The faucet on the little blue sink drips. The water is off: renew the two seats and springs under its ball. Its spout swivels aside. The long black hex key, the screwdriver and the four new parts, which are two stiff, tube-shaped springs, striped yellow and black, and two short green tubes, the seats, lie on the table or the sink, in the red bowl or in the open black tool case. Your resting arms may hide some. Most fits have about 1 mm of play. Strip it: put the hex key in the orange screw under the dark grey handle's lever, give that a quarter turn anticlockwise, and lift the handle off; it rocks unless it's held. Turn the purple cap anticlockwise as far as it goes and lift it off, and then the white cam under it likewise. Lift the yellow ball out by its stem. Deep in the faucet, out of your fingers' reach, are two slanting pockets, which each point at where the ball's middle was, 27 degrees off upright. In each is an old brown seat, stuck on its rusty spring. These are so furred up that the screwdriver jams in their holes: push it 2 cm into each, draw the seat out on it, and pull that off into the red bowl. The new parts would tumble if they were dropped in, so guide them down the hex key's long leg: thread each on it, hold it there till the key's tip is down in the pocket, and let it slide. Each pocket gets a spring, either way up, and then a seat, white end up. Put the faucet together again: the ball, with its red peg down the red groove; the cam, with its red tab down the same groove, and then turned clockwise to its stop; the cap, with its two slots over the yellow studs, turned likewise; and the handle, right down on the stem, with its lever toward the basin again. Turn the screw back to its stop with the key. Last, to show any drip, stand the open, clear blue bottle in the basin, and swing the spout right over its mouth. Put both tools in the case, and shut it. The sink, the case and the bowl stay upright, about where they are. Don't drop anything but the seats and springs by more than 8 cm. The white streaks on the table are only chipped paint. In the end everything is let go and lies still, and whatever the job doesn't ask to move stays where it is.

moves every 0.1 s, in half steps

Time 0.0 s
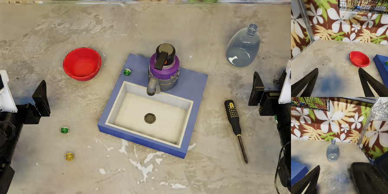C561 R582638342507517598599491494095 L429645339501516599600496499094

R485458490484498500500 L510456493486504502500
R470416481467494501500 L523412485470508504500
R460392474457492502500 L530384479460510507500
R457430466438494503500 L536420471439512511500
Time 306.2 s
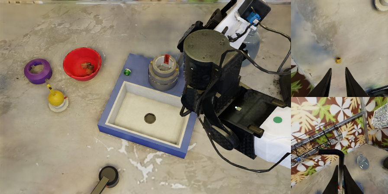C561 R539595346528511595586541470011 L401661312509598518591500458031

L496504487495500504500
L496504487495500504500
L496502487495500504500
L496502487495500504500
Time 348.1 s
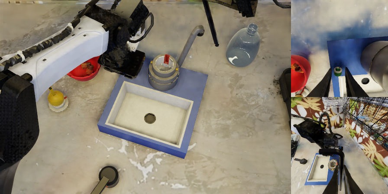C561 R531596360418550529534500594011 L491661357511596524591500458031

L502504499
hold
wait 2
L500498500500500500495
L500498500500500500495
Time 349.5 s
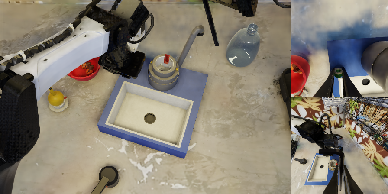C561 R531596360418550529534500594011 L491662357511596524591500459018

L500498500500500500495
L500498500500500500495
L500498500500500500508
hold
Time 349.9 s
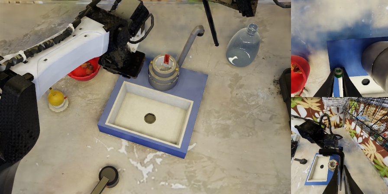C561 R531596360418550529534500594011 L491662357511596524591500459017

hold
hold
L496456487
L493412473
L504412447502508499500
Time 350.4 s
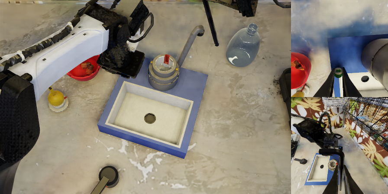C561 R531596360418550529534500594011 L490659355510597522591500459017

L515422425504516499500
L523442411506520498500
L526472406502522499500
L523492413502522499500
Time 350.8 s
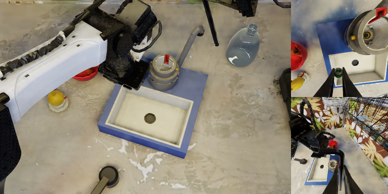C561 R531596360418550529534500594011 L494652341511597520587500451017

L527500418505522496500
L521492449507516496500
L526484451510518493500
L531482448510520491500
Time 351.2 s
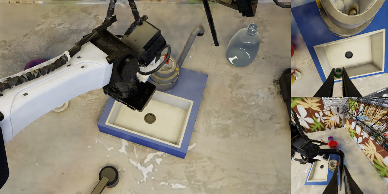C561 R531596360418550529534500594011 L497655330512598518582500443017

L530490427509522493500
L526486445509518493500
L529488448509520493500
L531492446508520492500
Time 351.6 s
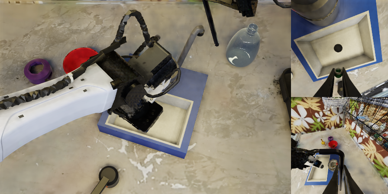C561 R531596360418550529534500594011 L501656320514598517576500435017

L533498431507522494500
L526494445507518494500
L531492448508520492500
L531496448508520492500
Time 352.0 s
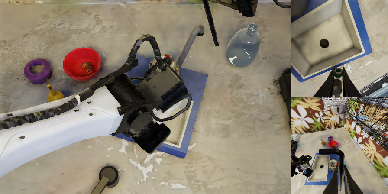C561 R531596360418550529534500594011 L505658309516598515569500428017

L536500434506524492500
L531494448507520494500
L534496449506520492500
L535498447506522492500
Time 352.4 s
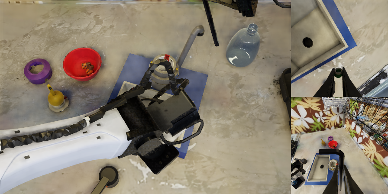C561 R531596360418550529534500594011 L511660300518597513561500420018

L538504434506526492500
L531498448506520492500
L532504450506520492500
L531506456506518492500
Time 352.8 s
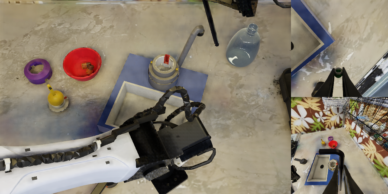C561 R531596360418550529534500594011 L516663290520597512551499414018

L532512452505520495500
L528512457505518495500
L516524477503512497500
L506536492504506499500
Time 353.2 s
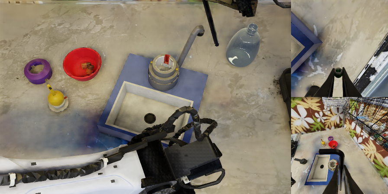C561 R531596360418550529534500594011 L520664284524597511545499411018

L501540498
L499536498
L504528499
L504524501
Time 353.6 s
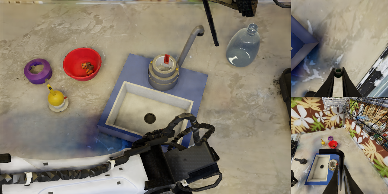C561 R531596360418550529534500594011 L520669284523597510544499410018

L504524501
L500526500
L500524500
L500518500
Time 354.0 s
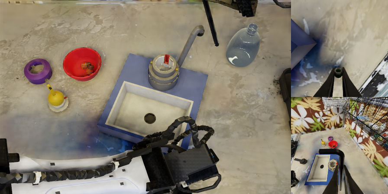C561 R531596360418550529534500594011 L520671284523597511544499410018

L500514500
L498510501
L498510499
L496508499
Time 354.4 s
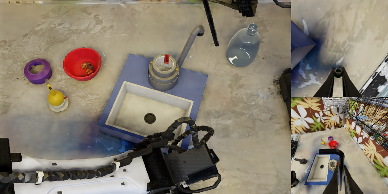C561 R531596360418550529534500594011 L521672284524597511544499410018

L496508499
L496506499
hold
hold
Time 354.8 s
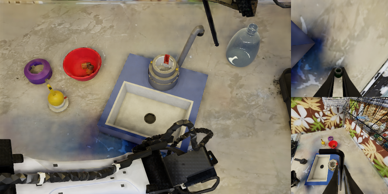C561 R531596360418550529534500594011 L520673284523597512544500410018

hold
L500500500500502500514
L500500500500502500513
L500500500498500501508
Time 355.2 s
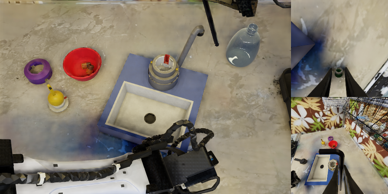C561 R531596360418550529534500594011 L520673284524596512543501410030

hold
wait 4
L490462494
L481424491
L484418496496498507500
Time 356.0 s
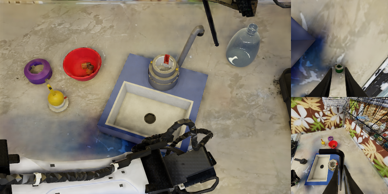C561 R531596360418550529534500594011 L518670283520597511543501410030

L497420503493498512500
L499448504495498512500
L487482497495498512500
L475508490494500514500
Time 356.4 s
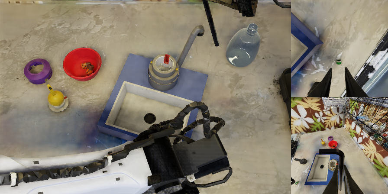C561 R531596360418550529534500594011 L520661284519598510543501410030

L479510493494498510500
L489506497497498505500
L494502500
L496500499
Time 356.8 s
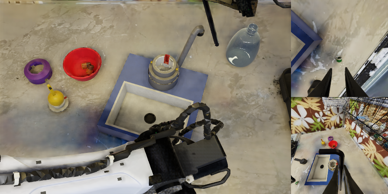C561 R531596360418550529534500594011 L519662283517598509543501410030

hold
L501518498
L505532496
L505536496498496501500
L508538500
L513530503
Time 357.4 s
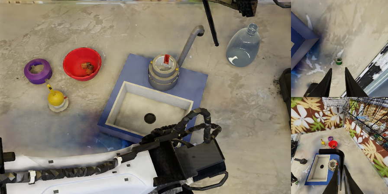C561 R531596360418550529534500594011 L518667283514599508544501410030

L513526503
L513520503
L511520501
L511520503
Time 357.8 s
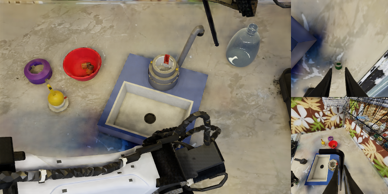C561 R531596360418550529534500594011 L519669283515599508544501410030

L509522504
L509524504
L509518502
L509512502
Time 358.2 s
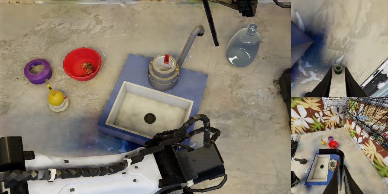C561 R531596360418550529534500594011 L519672283515599508544501410030

L506506500
L506506500
L504506501
L504506501
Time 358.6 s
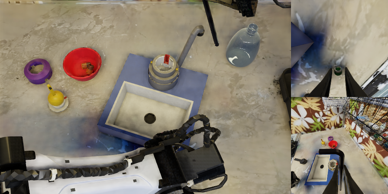C561 R531596360418550529534500594011 L520672283515598508544501410030

L502504501
hold
hold
hold
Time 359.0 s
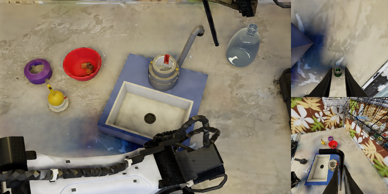C561 R531596360418550529534500594011 L520673283516598508545500411030

hold
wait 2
L499500498501500502495
L499500498501500502495
L500500500500500500495
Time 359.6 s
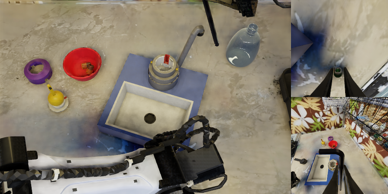C561 R531596360418550529534500594011 L520673283516598508545500411025

L500498500500500500495
L500498500500500500495
L500498500500500500495
L500498500500500500495
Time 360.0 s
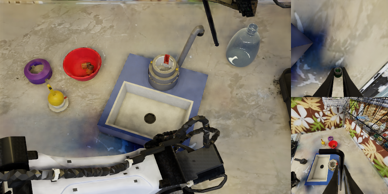C561 R531596360418550529534500594011 L520673283516598508545500411019

L500498500500500500495
L500498500500500500495
L500498500500500500495
L500498500500500500495
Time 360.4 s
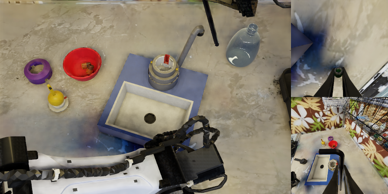C561 R531596360418550529534500594011 L520673283516598508545500411018

L500498500500500500509
hold
hold
hold
R471506502498500499490 L498468499
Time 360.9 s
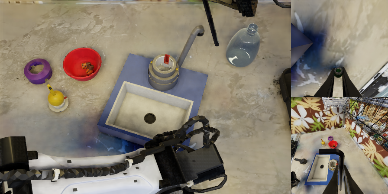C561 R531596360418550529534500594011 L520673283516598508545500411018

R442512501496500499490 L493438498501498498500
R418516504495500497490 L489410497
R433516506 L496414499504498493500
R439508513498506499490 L498424515511492487500
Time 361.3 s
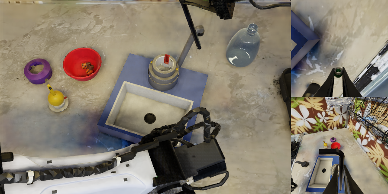C561 R520597359418551525530502595011 L519664283516598509546500411018

R438496517502508499490 L494444531516484483500
R436486518504508501490 L490458538519480484500
R418484512507506502490 L491466544524476481500
R416486513505506503490 L499468556527474476500
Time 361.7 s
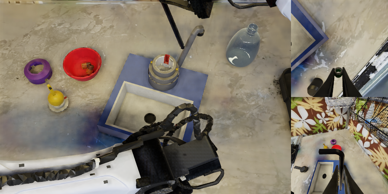C561 R509597359418551526531502595011 L517660286520597516552503415018

R427490514504508501490 L503472555527474476500
R426492516504508501490 L506468560528474474500
R422494518504508501490 L509466562531472471500
R428492516505508503490 L508466558529474471500
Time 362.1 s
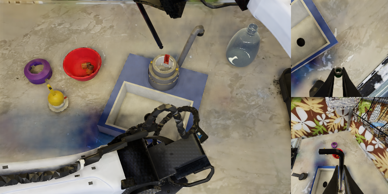C561 R496597359418551526531502595011 L515659291525592528562507422018

R452492515505508503490 L508462566533472468500
R481492514504508501490 L510458574536468465500
R498488517504508501490 L508454581539464462500
R500488516507506502490 L508450583541462460500
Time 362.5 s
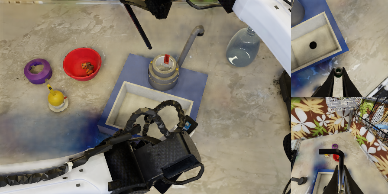C561 R492596359418551526532502595011 L514657299530585544572509432018

R500492515504506501490 L509446585543462459500
R499496513504506501490 L509444585545462459500
R499498511 L507442585544462457500
R500498508 L505440586544460457500
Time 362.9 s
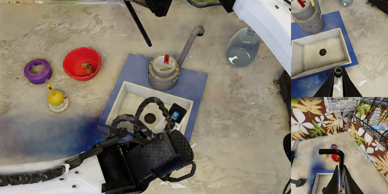C561 R492596360419550529534500594011 L514655308533572561583509445018

R500500506 L503438586544460457500
L503438584544460457500
R500504500 L500444583544460457500
R499504498 L495454580543460459500
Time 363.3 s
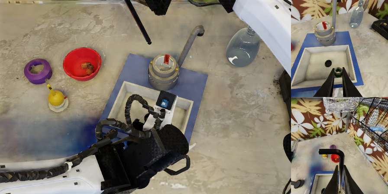C561 R492595361419550530534499594011 L514650318532554578592502461018

R499506498 L493454579541458462500
R499506498 L492450577543458459500
R501504498 L490446575543458459500
R502502499 L487446574543460459500
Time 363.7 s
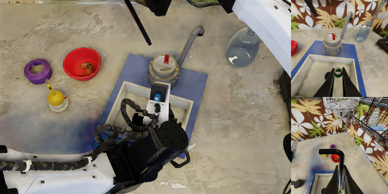C561 R492596361419550530534500594011 L514649328524537590597495477018

L485444573543460459500
L485440573542460457500
L490442553534470466500
R501500498 L491438548535472468500
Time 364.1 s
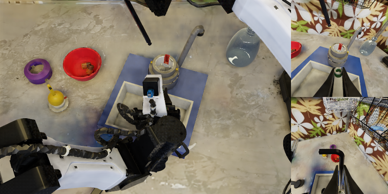C561 R492596361419550530534500594011 L512647336513521597598483490018

R503500495498498501490 L491440544533474470500
R505498495 L489448544530474473500
R503496495 L488460532523480479500
R505496495 L487460527520482482500
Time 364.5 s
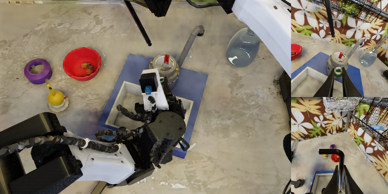C561 R492596361419550530534500594011 L512643341506510599597474497018

R505496495 L488462524518484483500
R505496495500496500490 L490468525519484484500
R506496492 L489474526517484487500
R506494492 L489476526517484487500
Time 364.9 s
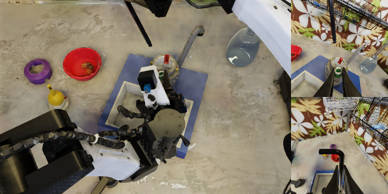C561 R492597361419551529534501594011 L512642344500503600595469501018

R506494492 L488474524515484487500
R504494493 L488474518513486488500
R504492493 L489476511510490491500
R504492493 L490482507507494496500
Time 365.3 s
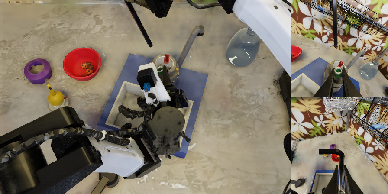C561 R492597361419551529534501594011 L511640346496499600594465503018

R504492493 L491486507505494496500
R502492493 L491488507506496498500
R502492493 L493490506504496499500
R500492494 L495492505
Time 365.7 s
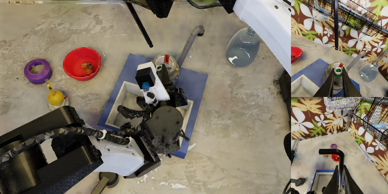C561 R493597360419551528533501594011 L511639346495498600593464504018

R501492496 L497494503
R501490496
R501488498
R501490498
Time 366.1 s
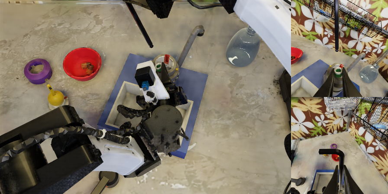C561 R493597360419551528533501594011 L510638346494497600593464504018

R501492498
R500494500
hold
hold
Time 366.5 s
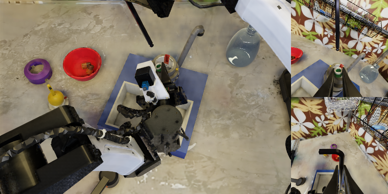C561 R493596360418551528533500594011 L510638346494497600593464505018

hold
R502504501 L500502515
R505508503 L497502528
R507512502 L498502536
R507510504 L501504533
R505506505 L507506525
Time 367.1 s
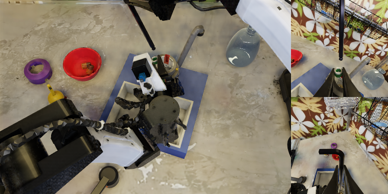C561 R494598360419552527533502594011 L508638352491496600593463507018

R501500504 L511506516
R501500502 L512504513
R501500504 L510504514
R503502503 L509504516
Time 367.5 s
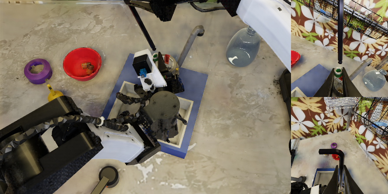C561 R494599360419551527533502594011 L509638354492497600593464507018

R504502505 L507504519498502501500
R503502503 L507506517
R501498504 L507504510
L507504504
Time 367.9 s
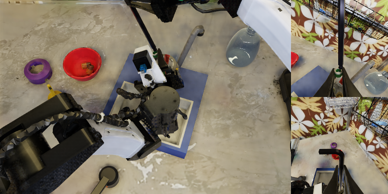C561 R495599360419552528533502594011 L508638356491497600593464507018

R501496504 L507504502
R501496504 L508504500
R501498502 L508504500
L506502500
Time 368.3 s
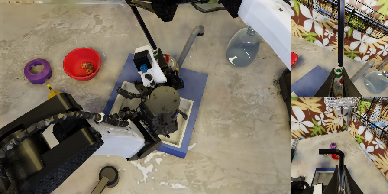C561 R495599360418551528533501594011 L509638356492497600593465507018

L504502501
hold
hold
hold
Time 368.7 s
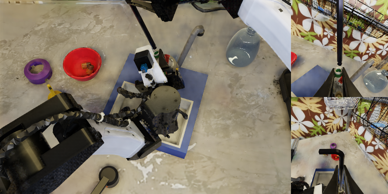C561 R495599360418550528533500594011 L509639356493497600593464506018

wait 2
R502506499
R504512499
R506514498
R506514500
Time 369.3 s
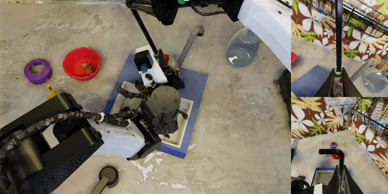C561 R495601359419551528533501594011 L509639356493498600593464506018

R506510500
R507508502
R505504503
R503504503
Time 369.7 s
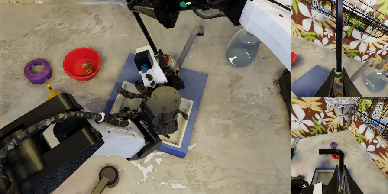C561 R496602359418550528532501595011 L509639356493498600593465506018

R503504503
R501504504
R502504501
R502504501
